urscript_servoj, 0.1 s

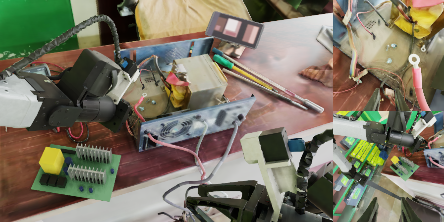R joints 120 64 48 -37 64 84, 6 -109 238, 64 68 -36, 47 -71 -53, 34. L joints -58 120 79 -6 -2 -9, 292 -55 65, 40 -56 -73, -76 -64 8, 24. Camera -81 3 573, 55 -25 -80, -26 -96 12
servoj([2.1009, 1.1226, 0.8419, -0.6438, 1.1112, 1.4703]) # right
rq_move(161) # right
servoj([-1.0151, 2.0896, 1.3724, -0.1015, -0.0430, -0.1541]) # left
rq_move(190) # left

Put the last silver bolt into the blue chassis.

rq_move(160) # right
servoj([-1.0976, 2.0709, 1.3238, -0.0486, -0.5001, -0.4632]) # left
rq_move(188) # left
